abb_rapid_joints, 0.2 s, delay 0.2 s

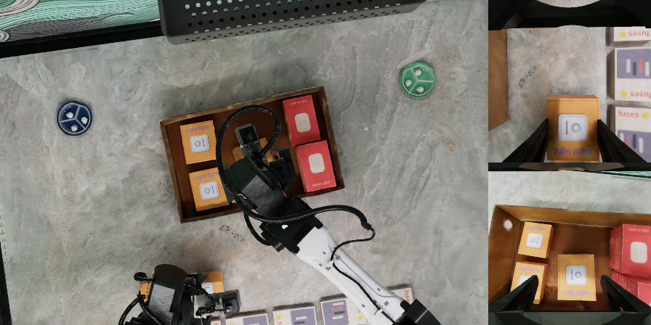R joints 39 128 109 -41 12 25, 457 14 95, 52 14 -84, 19 -98 -5, 90. L joints -24 78 39 -35 22 63, 212 140 49, 10 -46 -88, -100 -3 -10, 63. Camera 406 35 1273, 4 -1 -100, -14 -99 0
T_ROB_R: MoveAbsJ [38.6,128.4,109.2,-40.5,12.1,24.9], vmax, fine, tool0;
T_ROB_R: g_MoveTo 90.1;
T_ROB_L: MoveAbsJ [-23.7,77.7,39.2,-34.7,21.9,62.6], vmax, fine, tool0;
T_ROB_L: g_MoveTo 62.8;

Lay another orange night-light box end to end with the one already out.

T_ROB_R: MoveAbsJ [38.3,129.9,109.4,-41.5,13.0,24.8], vmax, fine, tool0;
T_ROB_R: g_MoveTo 90.7;
T_ROB_L: MoveAbsJ [-24.0,77.9,39.8,-34.7,23.0,63.1], vmax, fine, tool0;
T_ROB_L: g_MoveTo 49.7;
